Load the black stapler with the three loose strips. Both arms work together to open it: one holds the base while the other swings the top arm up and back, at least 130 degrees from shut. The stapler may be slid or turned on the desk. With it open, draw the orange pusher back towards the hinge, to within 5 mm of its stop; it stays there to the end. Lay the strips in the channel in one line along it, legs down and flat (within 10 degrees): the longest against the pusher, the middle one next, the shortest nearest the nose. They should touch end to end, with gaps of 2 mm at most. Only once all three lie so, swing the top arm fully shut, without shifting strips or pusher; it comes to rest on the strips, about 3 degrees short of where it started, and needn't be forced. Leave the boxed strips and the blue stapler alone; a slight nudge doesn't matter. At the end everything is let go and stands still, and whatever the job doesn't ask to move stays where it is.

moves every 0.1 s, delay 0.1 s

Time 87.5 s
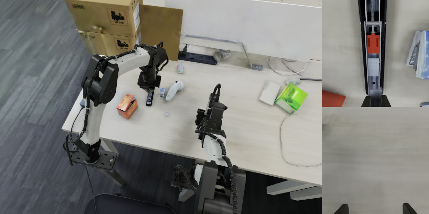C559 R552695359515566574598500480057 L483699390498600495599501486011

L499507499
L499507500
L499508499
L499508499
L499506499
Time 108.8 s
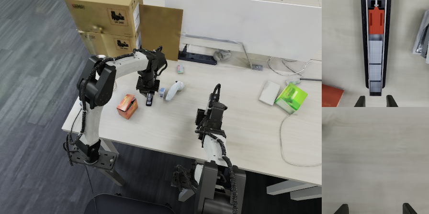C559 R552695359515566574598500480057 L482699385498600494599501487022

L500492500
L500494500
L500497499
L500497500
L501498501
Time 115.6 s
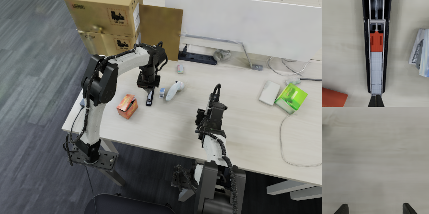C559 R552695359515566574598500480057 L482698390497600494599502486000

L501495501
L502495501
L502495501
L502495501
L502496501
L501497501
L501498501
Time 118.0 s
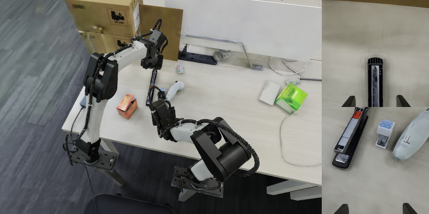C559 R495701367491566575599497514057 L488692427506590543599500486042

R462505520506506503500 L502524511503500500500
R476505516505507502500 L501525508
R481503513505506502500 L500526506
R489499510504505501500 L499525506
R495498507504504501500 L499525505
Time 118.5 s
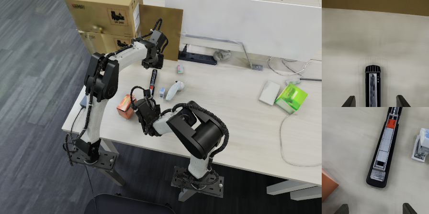C559 R483704372491564576599499512057 L489692429507589546599499485042

R499497505503504500500 L499523504
R499498504503504500500 L500515504
R499499504502503500500 L501505503
R499499503502503500500 L501498503
R499499503 L501497502
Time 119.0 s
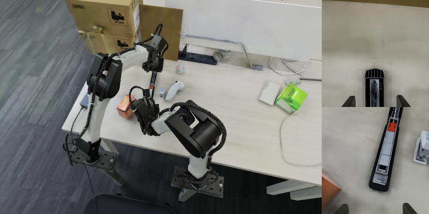C559 R483704373493563578599499510057 L488698430506589545599501486042

R499499502
hold
hold
hold
hold
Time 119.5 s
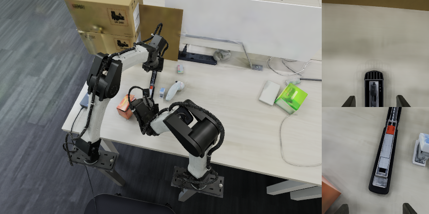C559 R482703373494562579600499508057 L488698430506589545599501486042

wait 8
R502503501502506500500 L499509501
R504505503504513500500 L498518504
R505508508506519500500 L498526505
R507508513507522500500 L499533506
R509509515506518500500 L501534504
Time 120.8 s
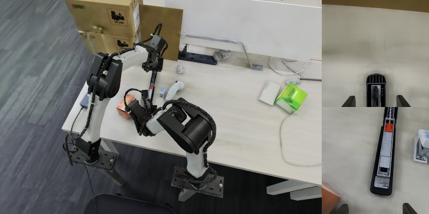C559 R481706375503558581600499496057 L487702431506589546599501486042

R510511514504514499500 L502529504
R511511511502509498500 L503518503
R509510510501506499500 L503512502
R509505508501504499500 L502509501
R508502505501503499500 L502510500
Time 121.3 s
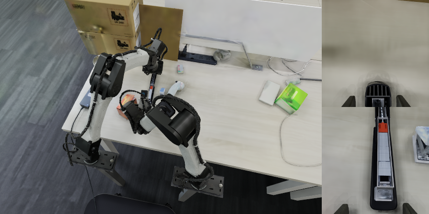C559 R481711378511556582599499488057 L488706432505589546599501486042

R508500504501503499500 L501510499
R508500503 L501511499
R508500503 L501509499
R509501502 L501507500
R508501502 L501503500
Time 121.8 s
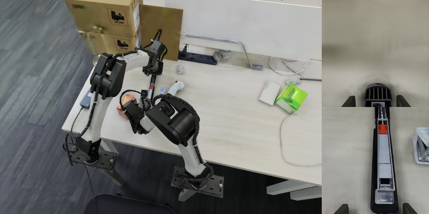C559 R481710379511556582599500487057 L488709432505589545599501486042

R506501501
R503502500
R501502499
R501502499
hold
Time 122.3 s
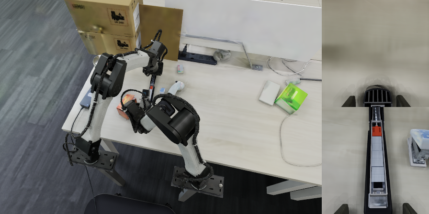C559 R483711380513555582599499485057 L488709433506589546599501486042

hold
hold
R500500499499500500460 L501500499500500500495
R501501499499500500460 L500500499500500500495
R501500499499500500462 L500500499500500500495
R500501499499500500472 L501499500500500500495
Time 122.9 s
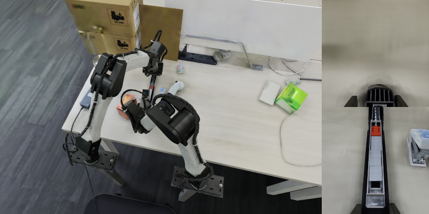C559 R483710380513555582599499485029 L487709432505589545599501486038

R500501499499500500472 L501498501500500500495
R500501499499500500472 L501498501500500500495
L501498501500500500495
L501498501500500500495
L500498501501500501495
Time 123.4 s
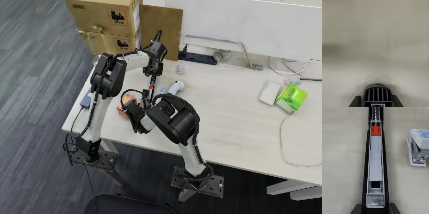C559 R483710380513555582599499485029 L488709432507589545599500485029

L499498501501500501495
L499498501501500501495
L499498501501500501495
L499498501500500501495
L500492501500500501508
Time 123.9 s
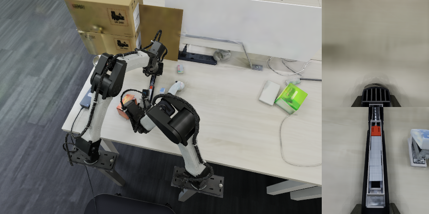C559 R482710380513555582599499485029 L488709432507589545599500485027

L501486501
L501478501
L501472500
L501467498500499500500
L500461495
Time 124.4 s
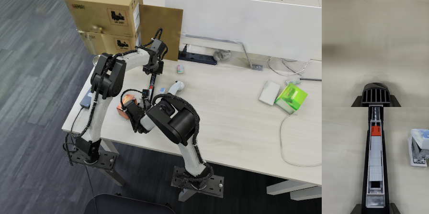C559 R482710380513556582599499485029 L488706432506590543599501485027

L499455491500499500500
L499449487
L497443481500499499500
L495439474500498499500
L494442467495498499500
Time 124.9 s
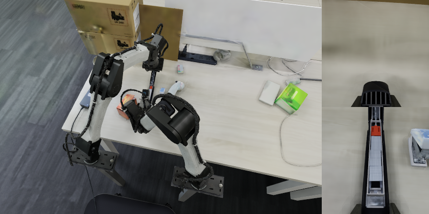C559 R482710380513556582599499485029 L488697429505591541599502484027

L494448462492498500500
L493456457488498500500
L492462452486498500500
L492466446484499500500
L491471442481499501500
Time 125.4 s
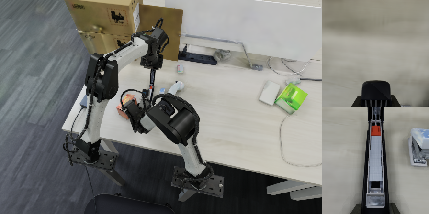C559 R482711380513556582599499485029 L486686419502595532599503485027

L491479439481499501500
L490485438480499501500
L490492437481499501500
L490499438481499501500
L490505442483499501500
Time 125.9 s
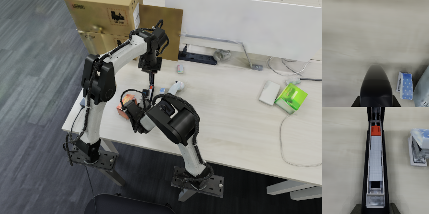C559 R482711380513556582599499485029 L485683407501598520599502486027

L491510445483499502500
L492513451484499502500
L493516458485499502500
L494514464487499501500
L494512469488499501500
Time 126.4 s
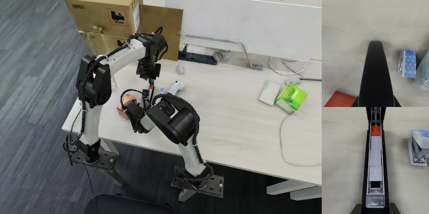C559 R482711380513556582599499485029 L483685398500599512599501485027

L495510474490499501500
L496509477491499501500
L496508478491499501500
L496508479491499501500
L496508480492499501500
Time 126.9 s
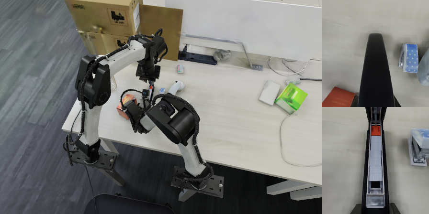C559 R482711380513556582599499485029 L483685397500599511599501485027

L496508480492499501500
L496507482493499501500
L497504486494499501500
L497504488495499501500
L498503489495499501500
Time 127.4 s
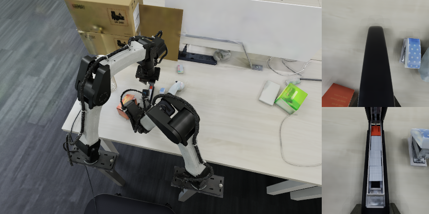C559 R482711380513556582599499485029 L482687394500600507599501485027

L498503489496499501500
L498502492497499500500
L498501494
L499498499
L500496501
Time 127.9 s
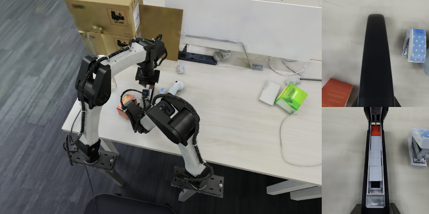C559 R482711380513556582599499485029 L482688391499600502599501485027

L500496501
L500496501
L500496502
L500496501
L500496501
L500496501
L500496501
L500496501
R500500500500500500529 L500496501
R500500500500500500529 L500496501
R500499500500500500525 L501497501
R496500500 L502497502
R496500500 L502498503
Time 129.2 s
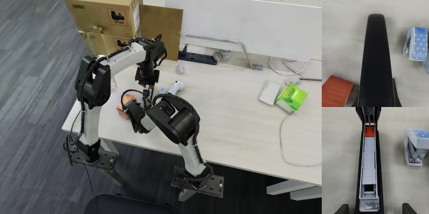C559 R484711379515555582599498484057 L482688391499600502599501487027

R496499500 L502499503
R496499500 L502499503
R495495489498492501500 L502499503
R493491478496487502500 L502499503
R494485464494480501500 L501505498
R491480458495475501500 L501511492
R493472467498480502500 L499521487
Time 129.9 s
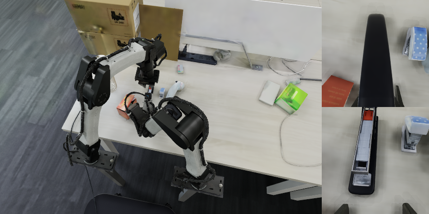C559 R486710369504563578600497498057 L481688390499600503599501487027

R497466479502488503500 L500530483
R511464489503494502500 L502538483
R525467489503497501500 L502545485
R533474492503498500500 L504542493
R534480497503499500500 L505537499
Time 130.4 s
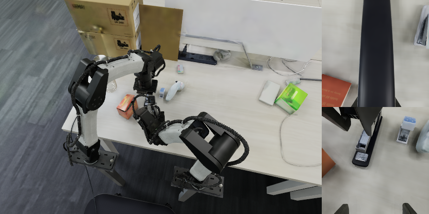C559 R494699360494563577600499508057 L479699382499600502599501484027

R526486500503499500500 L506526503
R519487501503498500500 L505521503
R507487504504498501500 L504518501
R501488505504498501500 L503517500
R496489506504498501500 L502516500
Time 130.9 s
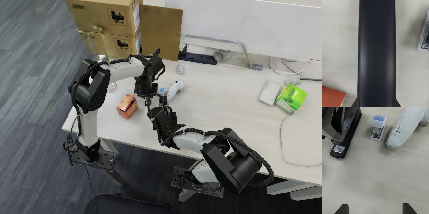C559 R501698359495565576600498508057 L480701383501600504599500485027

R496489507505499502500 L502515499
R496487507505500502500 L500513498498500502500
R497487508506500503500 L499510498
R497487508506500503500 L499505498
R497488508505500503500 L499501499
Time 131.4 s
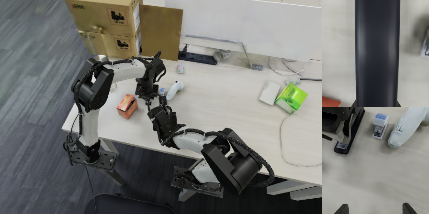C559 R501698359494565576600497510057 L481705383500600503599500486027

R496490506504500502500
R497494504503500502500
R497495503
R498496503
R499498501
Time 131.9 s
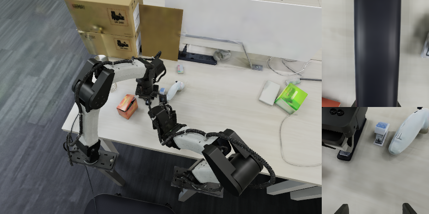C559 R501696360493562578600499510057 L481705383500600503599500486027

hold
hold
hold
L500499500500500500519
L500499500500500500519
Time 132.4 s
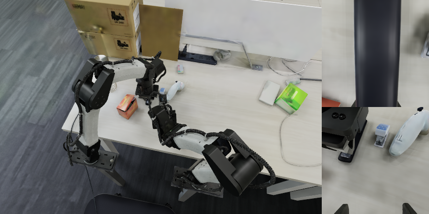C559 R500695360493562578600499510057 L481705383500600503599500486039

L500499500500500500511
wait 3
L499490500
L499481500
L500469500
L500460501
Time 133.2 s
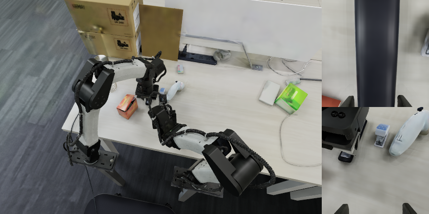C559 R500695360493562578600499510057 L481703383500600503599501486045

L501456499502500500500
L501454496504500500500
L501457494505500500500
L501459495506499499500
L499469498505498499500
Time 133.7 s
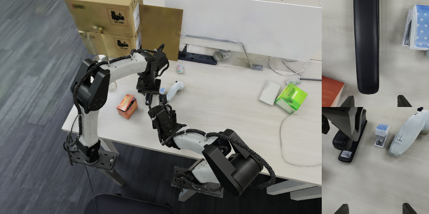C559 R500695360493562578600499510057 L484692383500600505599501484045

L497477499504498499500
L496482500503498499500
L497483500503498499500
L498483500503498499500
L498483501503498498500
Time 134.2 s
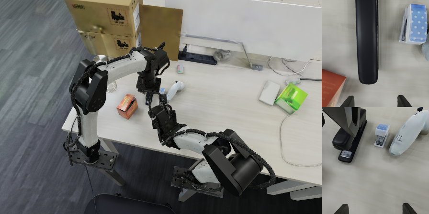C559 R500695360493562578600499510057 L483690383499600505599502485045

L499485501503499498500
L499489501
L499496501
hold
L500502501
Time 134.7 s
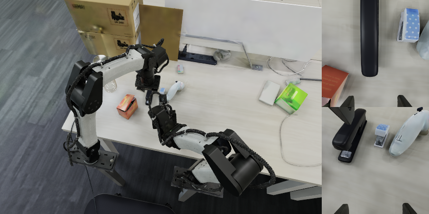C559 R501695360493562578600499510057 L483686383501600508599501486045

L500502501
L500502501
L500502501
L500502501
L500502501
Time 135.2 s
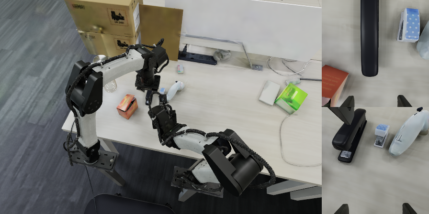C559 R501695360493562579600499510057 L483686383501600508599501486045

L500502500
L500502500
L500502500
L500502500
L500502500
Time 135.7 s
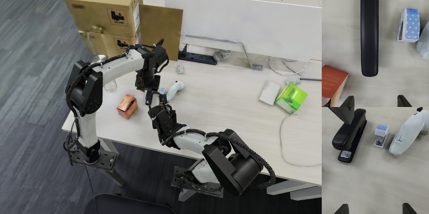C559 R501695360493562579600499510057 L483686383501600508599501486045

hold
hold
hold
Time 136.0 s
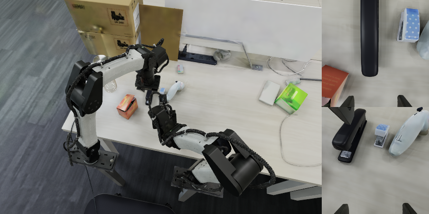C559 R501695360493562579600499510057 L483686383501600508599501486045

hold
hold
hold
hold
hold
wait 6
done
